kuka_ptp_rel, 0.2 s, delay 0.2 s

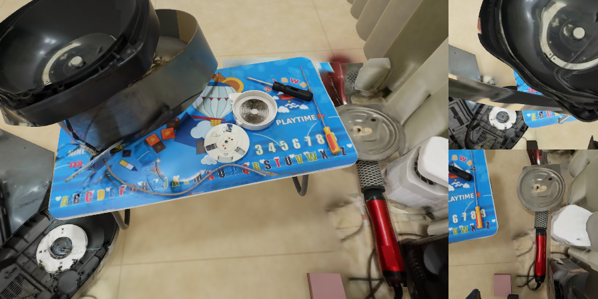R joints -8 77 97 -82 -3 -8, 284 -338 309, 47 0 -88, 3 -100 2, 61. L joints 12 78 98 -84 6 11, 279 353 313, 46 0 -89, 0 -100 1, 92. Camera 105 2 453, 46 3 -89, 3 -100 -2

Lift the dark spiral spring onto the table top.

R: PTP_REL {A1 5.13, A2 2.79, A3 -1.09, A4 1.98, A5 2.17, A6 4.52}
R: GRIP(59.9)
